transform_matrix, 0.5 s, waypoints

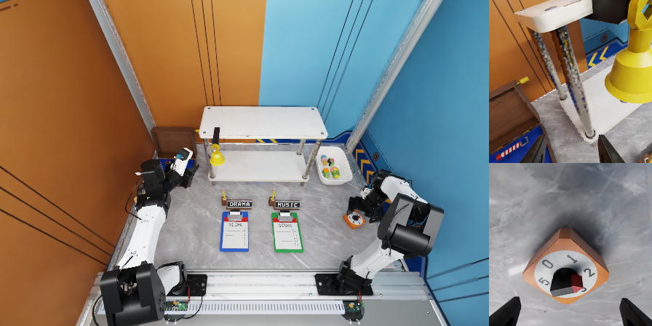R 244 -435 59, -5 0 -100, -40 -92 2, 89. L 368 271 264, 87 -43 -25, -49 -83 -26, 47. Camera -143 75 863, 65 -1 -76, -1 -100 1
right matrix: 0.917 -0.396 -0.048 0.244 -0.396 -0.918 0.004 -0.435 -0.045 0.016 -0.999 0.059; gripper: 0.089
left matrix: 0.100 -0.489 0.866 0.368 -0.345 -0.834 -0.431 0.271 0.933 -0.255 -0.252 0.264; gripper: 0.047

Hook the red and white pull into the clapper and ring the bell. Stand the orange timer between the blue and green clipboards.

right matrix: 0.993 0.084 -0.086 0.255 0.081 -0.996 -0.032 -0.437 -0.089 0.025 -0.996 0.086; gripper: 0.090
left matrix: 0.093 -0.606 0.790 0.405 -0.596 -0.670 -0.443 0.309 0.798 -0.430 -0.423 0.230; gripper: 0.048
